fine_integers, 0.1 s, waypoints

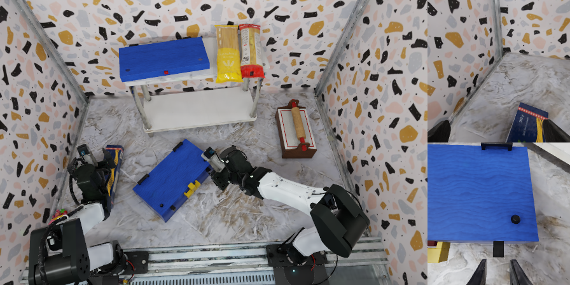R 285 -31 99, 48 53 -70, 74 -67 0, 25. L 349 412 143, 89 41 -21, 40 -91 -7, 95. Camera -121 -12 949, 53 -3 -85, -5 -100 0
28519,-3131,9892,-24172,-10697,-10092,2501,34879,41186,14336,-21950,-3954,-17401,9500

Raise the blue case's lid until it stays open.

28982,-2630,9511,-24215,-10715,-10027,2600,34867,41201,14400,-21988,-3927,-17426,9500
